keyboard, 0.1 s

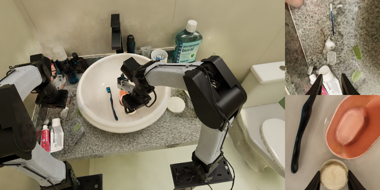R -49 660 390, -31 95 -1, 75 25 62, 45. L -341 636 390, -9 99 13, 99 10 -4, 33. Camera 720, 0 82 57, 100 0 0

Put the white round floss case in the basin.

R> x45 L> d1 f1 s1
